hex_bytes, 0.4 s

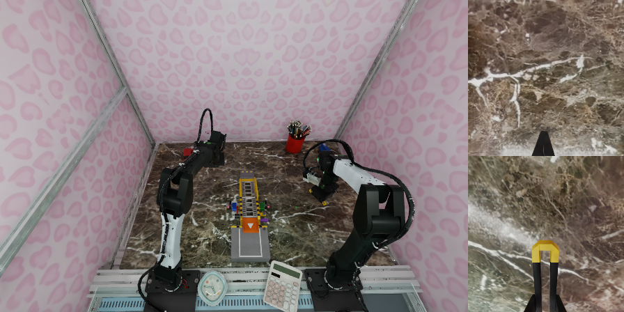R 381 800 430, 7 100 -6, 83 -2 56, 17. L -113 786 629, -4 90 43, 100 2 6, 0. Camera 876, -1 76 65, 100 2 0

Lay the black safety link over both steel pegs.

8455CD79182F7FE928F718EB5EA8458138ED7DE8FB
